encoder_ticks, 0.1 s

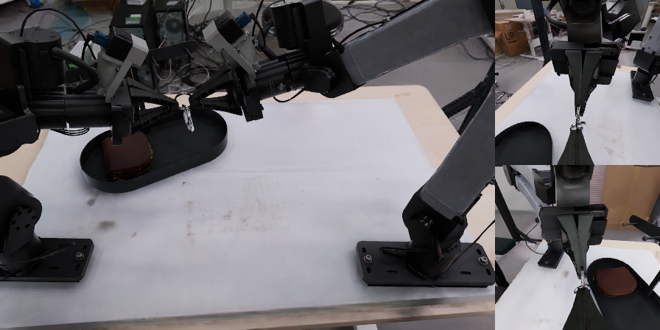R joints 44 84 40 21 -58 -19, 166 43 197, -22 95 -21, 97 23 -1, 2. L joints -35 34 15 5 34 8, 155 82 194, 33 -92 -21, -94 -33 0, 2. Camera -326 -36 550, 71 0 -71, 1 -100 1
2544,3004,2505,2292,1391,1830,2,1645,2433,2216,2102,2434,2140,2

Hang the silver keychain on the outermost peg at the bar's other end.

2543,3005,2503,2294,1395,1831,0,1645,2429,2216,2098,2440,2141,30
